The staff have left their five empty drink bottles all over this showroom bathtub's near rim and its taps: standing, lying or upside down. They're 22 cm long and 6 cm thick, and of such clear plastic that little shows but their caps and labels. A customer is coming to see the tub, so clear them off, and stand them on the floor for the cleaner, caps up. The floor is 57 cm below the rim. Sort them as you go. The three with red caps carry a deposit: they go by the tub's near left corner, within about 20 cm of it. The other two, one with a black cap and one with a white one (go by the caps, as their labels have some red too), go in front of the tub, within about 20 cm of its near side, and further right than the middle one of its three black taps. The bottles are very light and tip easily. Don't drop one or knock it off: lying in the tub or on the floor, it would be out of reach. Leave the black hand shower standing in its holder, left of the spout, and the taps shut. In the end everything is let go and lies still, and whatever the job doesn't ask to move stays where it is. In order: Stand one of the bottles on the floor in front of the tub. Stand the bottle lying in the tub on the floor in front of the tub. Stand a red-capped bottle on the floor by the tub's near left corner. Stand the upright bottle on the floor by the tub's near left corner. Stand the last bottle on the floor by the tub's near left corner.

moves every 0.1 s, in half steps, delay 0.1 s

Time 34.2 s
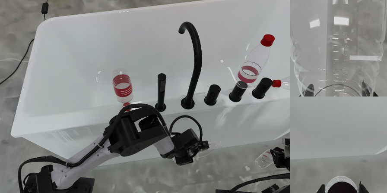C557 R656760334496559580600500505039 L544733324549585519516512402058

R483560486503502509490 L541566486503498492490
R482548488503500509490 L535562488503496492490
R487538491504500508490 L533556491503496492490
R487530491504500508490 L525550488503496495490
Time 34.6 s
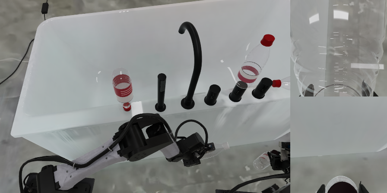C557 R657769334497559581600499504039 L553740325555581521517513402058

R481524489504500508490 L513540485
R479522488503500509490 L508538484501498498490
R481520489503500509490 L507536486501498498490
R482518490504500508490 L506538487501496498490
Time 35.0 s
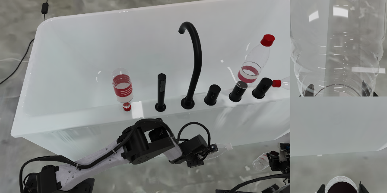C557 R657772334497559581600499504039 L558744326558578522518514403058

R481516489504500508490 L503538485
R481516489503500509490 L502536482501498498490
R481516489503500509490 L504536483
R482516490504500508490 L502536482501498498490
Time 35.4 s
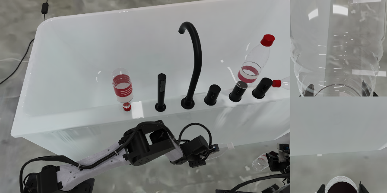C557 R657773334497559581600499504039 L561745326560577523519515403058

R481514489503500509490 L498534482
R478512490503500509490 L492530480
R481508489503500509490 L491528482
R482508490503500509490 L490526483
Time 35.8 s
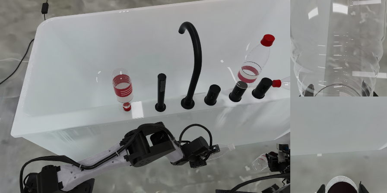C557 R657774334497559581600499504039 L562747326561576523519515403058

R482506490504500508490 L490526483
R482508490504500508490 L490526483
R482508490502500508490 L488524485
R486504495 L492516490
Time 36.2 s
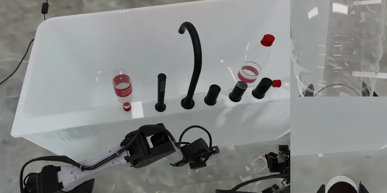C557 R656775333496558582600501504039 L561748325561576524519515403058

R491502499 L497504498
R492502497
R492502497
R494502498
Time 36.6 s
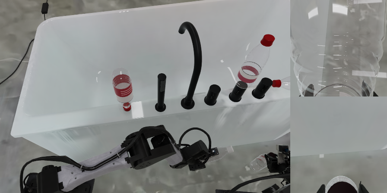C557 R655775333496557582600502504039 L561750324560576524520515403058

R494502498
R494502498
R495502497
R494502498
R497502498
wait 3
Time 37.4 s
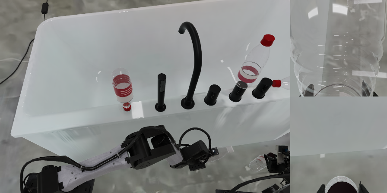C557 R655775333495557582600503504039 L561750324560576524520515403058

hold
hold
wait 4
R500500500501500498535
R500500500501500498536
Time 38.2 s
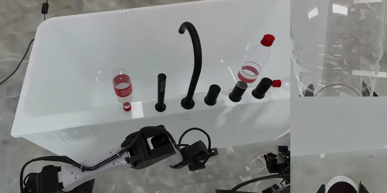C557 R654775333495557582600503504052 L560750324560576524520515403058

R500500500500500500521
hold
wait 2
R503482492
R503466485
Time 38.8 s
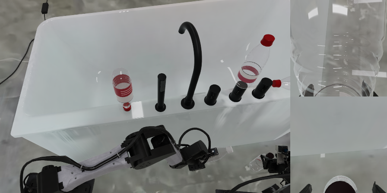C557 R654775332495558582600504504073 L560750324560576524520515403058

R510432475500502500500
R535392480502502494500
R545382501496506499500
R535396516489510509500
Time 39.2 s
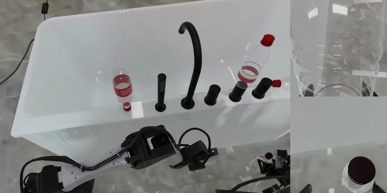C557 R647770325492561579599513501073 L560750324560576524520515403058

R512420518480516518500
R492438516473522525500
R483446515469524527500
R485444514468526526500
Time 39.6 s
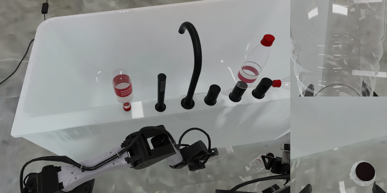C557 R643758325487569571595528491073 L560750324560576524520515403058

R491442513467528524500
R491440513467530521500
R486440510468530519500
R483442508468530519500
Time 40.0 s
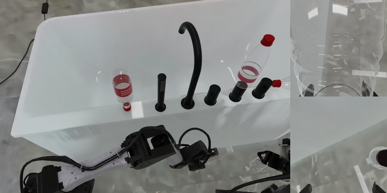C557 R635751324481578559587541473073 L560750324560576524520515403058

R481442506467530521500
R480440508468528519500
R478436511469528517500
R475436515469528517500
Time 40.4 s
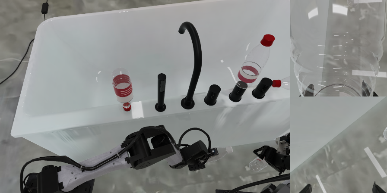C557 R627744323474584547577547457073 L560750324560576524520515403058

R473436515469528517500
R472436517469528517500
R470434519470528516500
R470434519472528517500
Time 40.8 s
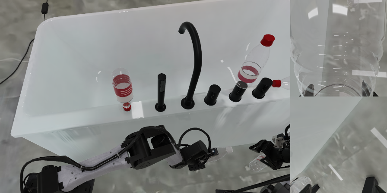C557 R617736322466588534564548440073 L560750324560576524520515403058

R469436517471528514500
R465436515471530514500
R463438516471530514500
R461438512468530515500
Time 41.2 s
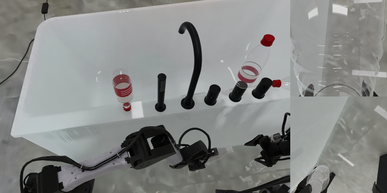C557 R608727322457587522549543424073 L560750324560576524520515403058

R459438514468530515500
R458436515471528514500
R467440521478526511500
R472446524482524509500
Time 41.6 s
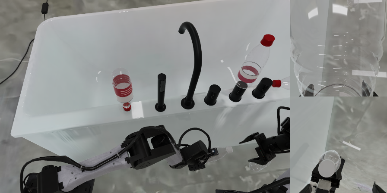C557 R598718320447584509532529410073 L560750324560576524520515403058

R488460525492516504500
R499472526498510499500
R508478527505506496500
R511478527506502495500
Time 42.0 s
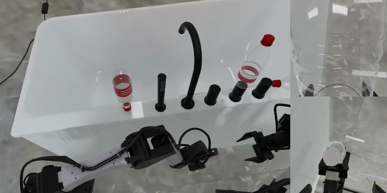C557 R595716321444583507524524406073 L560750324560576524520515403058

R511478527507500493500
R512480525507500493500
R510484521506500495500
R508492513
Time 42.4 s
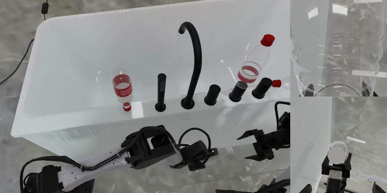C557 R595714322445583509524525406073 L560750324560576524520515403058

R504496508
R504498508
R504498505
R502498504
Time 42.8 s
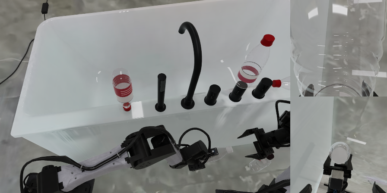C557 R596713324446584509524526406073 L560750324560576524520515403058

hold
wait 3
R492514502
R483528503499498502500
R472542503
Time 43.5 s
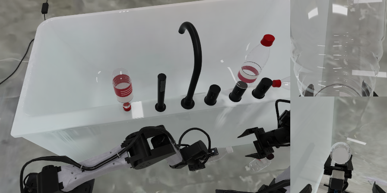C557 R596713324447584510524526407073 L560750324560576524520515403058

R462556499496498507500
R456564490492500509500
R459560486492500509500
R466548486492502509500
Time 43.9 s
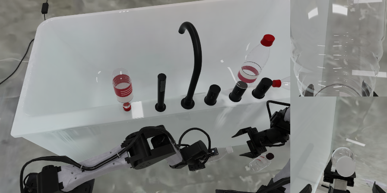C557 R591720327446584509527528408073 L560750324560576524520515403058

R470542487493502507500
R475538488494502505500
R477536487494502505500
R478534485494502505500
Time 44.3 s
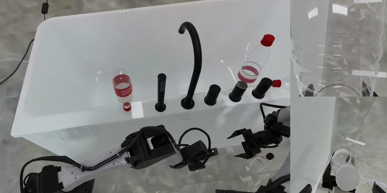C557 R588724327446583509527527408073 L560750324560576524520515403058

R480534484494502505500
R478534483494502505500
R481532482494502505500
R482528480494502505500
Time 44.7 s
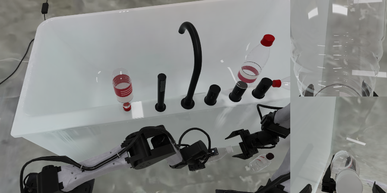C557 R587726328445583509526527407073 L560750324560576524520515403058

R484526482495502504500
R484524482495500504500
R484522477492500504500
R484522474491500506493
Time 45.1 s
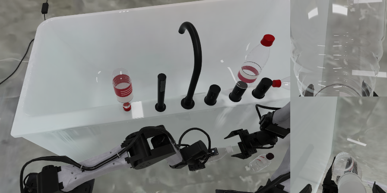C557 R586727328446583510526528408073 L560750324560576524520515403058

R486520474492502504493
R487520477492502504486
R489516480495500504486
R491510484495500504486
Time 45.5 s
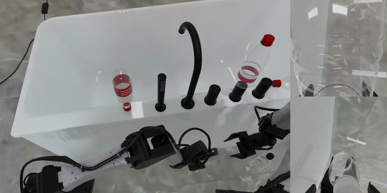C557 R585729327445583508525526407055 L560750324560576524520515403058

R495504489498500503486
R497500493499500502486
R498500496500500500486
R499500494500500500486
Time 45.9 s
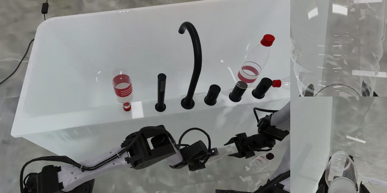C557 R585730326444582508525526407040 L560750324560576524520515403058

R499500494500500500486
R499500494500500500493
R499500494500500500493
R499498497498500499493
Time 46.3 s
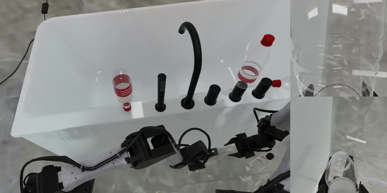C557 R585730326444582508525526407039 L560750324560576524520515403058

hold
hold
hold
L502498501500500500534
L502498501500500500534
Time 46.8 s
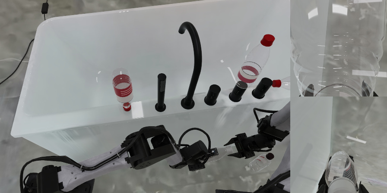C557 R584730325444582508525526407039 L560750324560577524520515403065

L502498501500500500520
R504500508
R504500508
R505500506
R503498507 L495488497
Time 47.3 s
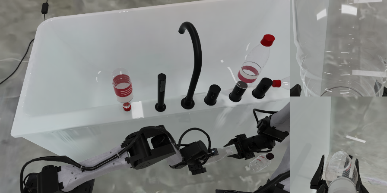C557 R584730325444582507525525406039 L560750324560577524520515403091

R504498508 L487478494
R504498508 L473460489
R504498508 L466444486
R504498508 L456436482
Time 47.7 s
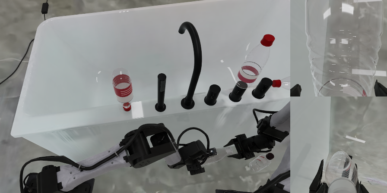C557 R584730325444583507525525406039 L557746323559577524519515403091

R504498508 L451432479
R503498507 L464454482
R513506506503500495490 L464462482
R518514505502500489490 L459464479
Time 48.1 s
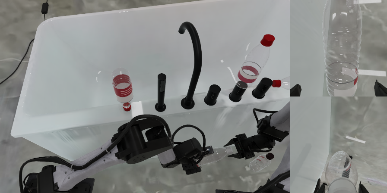C557 R584730325445583507525525406039 L550734321560576524520515403091

R533524505503500478490 L465476481
R545534501503500471490 L485486487
R553544493500500461490 L496498492
R557550483496500456490 L494506491
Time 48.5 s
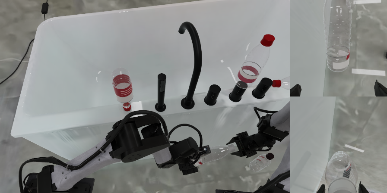C557 R590733329455589513529528408038 L547730320560576524520515403091

R559558470493502454490 L494506491
R559566460488504453490 L494506491
R556572449485504454490 L496506492
R555572443483504454490 L496504495
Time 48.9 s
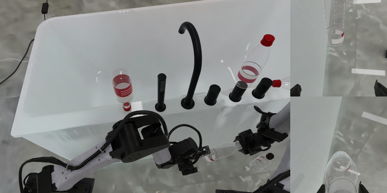C557 R603741334483597520536525410038 L546731319560576524520515403091

R556566446485504454490
R558558447487504452490 L497502501
R558552447488504451490 L500502500
R554550445486504449490
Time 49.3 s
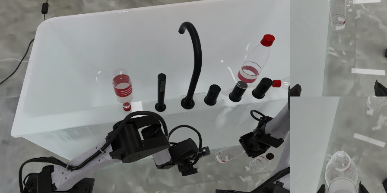C557 R613747334506597523538519410038 L546731319560576524519515403091

R551560443485502451490
R550570440484502453490
R537584445483502464490
R526582455484502477490
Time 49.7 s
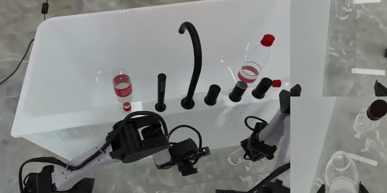C557 R622756332530592524540510409038 L546731319560576524520515403091

R515572464487500484490
R506548470490500490490
R501544470490500493490
R497542472491498496490
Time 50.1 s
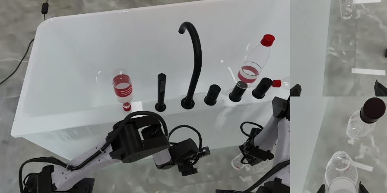C557 R625764331537590521539505408038 L546731319560576524520515403091

R496546471491498496490
R492542466489498498490
R492538468491498496490
R494534469492498497490
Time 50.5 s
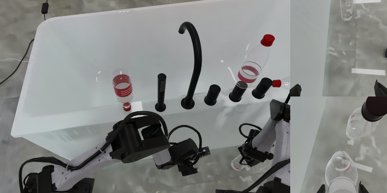C557 R625769330538590521539505408038 L546731319560576524520515403091

R493534471492498497490
R492534468491498499490
R492534468491498499490
R492528468491498499490
